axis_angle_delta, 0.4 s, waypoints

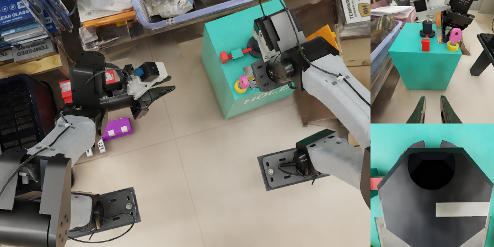R 213 -210 231, 20 3 -98, 13 -99 0, 14. L 232 17 270, 10 -92 -37, -99 -12 5, 21. Camera -8 36 1157, 16 -4 -99, -23 -97 0

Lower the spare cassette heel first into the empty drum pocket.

right position: 0.1 0.0 -0.9; rotation: -0.20 0.96 0.22 0.9; gripper: 0.0
left position: 0.0 0.0 0.0; rotation: 0.44 0.70 0.56 0.1; gripper: 2.1
